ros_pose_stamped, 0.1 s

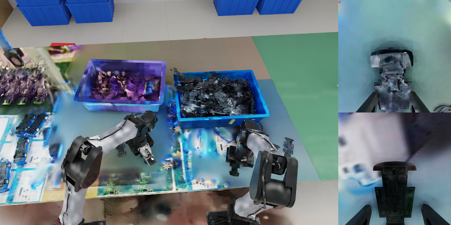R 238 -378 13, -1 0 -100, -31 -95 0, 69. L 326 53 20, 0 0 -100, -50 87 0, 45. Camera -86 -49 932, 56 -4 -83, -7 -100 -1
right_pose: {position: {x: 0.2376, y: -0.3778, z: 0.0134}, orientation: {x: -0.987, y: 0.159, z: 0.003, w: 0.000}}
right_gripper: {position: 0.0693}
left_pose: {position: {x: 0.3259, y: 0.0535, z: 0.0197}, orientation: {x: 0.257, y: -0.967, z: 0.000, w: 0.000}}
left_gripper: {position: 0.0448}

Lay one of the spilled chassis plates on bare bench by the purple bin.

right_pose: {position: {x: 0.2390, y: -0.3784, z: 0.0103}, orientation: {x: -0.988, y: 0.154, z: 0.005, w: 0.002}}
right_gripper: {position: 0.0654}
left_pose: {position: {x: 0.3233, y: 0.0544, z: 0.0191}, orientation: {x: 0.243, y: -0.970, z: -0.005, w: 0.001}}
left_gripper: {position: 0.0388}
